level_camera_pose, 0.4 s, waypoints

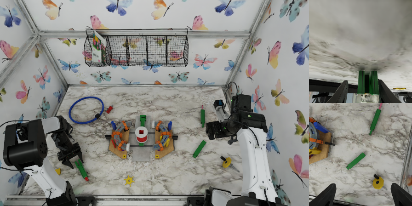R 274 651 375, -7 91 41, 98 -1 18, 90. L -388 856 305, 27 87 -41, 80 3 60, 47. Camera 883, 0 78 63, 100 0 0
R568663344493591541598499518090 L403714326527587459580503560047

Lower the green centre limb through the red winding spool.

R569663344493591541598499518091 L404717327527589463579501561048
